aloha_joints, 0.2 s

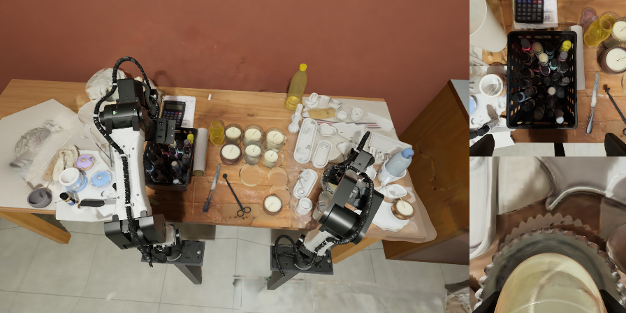R joints -30 89 42 -14 -4 -9, 306 -385 43, 47 -18 -87, -35 -94 1, 82. L joints 13 77 99 -84 6 11, 276 265 314, 47 0 -88, 0 -100 0, 94. Camera -191 6 968, 52 2 -85, 6 -100 1
[0.227, 1.352, 1.725, -1.470, 0.102, 0.200, 1.00, -0.526, 1.548, 0.738, -0.238, -0.077, -0.153, 0.87]

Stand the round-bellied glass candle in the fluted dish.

[0.227, 1.352, 1.725, -1.470, 0.102, 0.200, 1.00, -0.522, 1.559, 0.734, -0.241, -0.073, -0.151, 0.82]
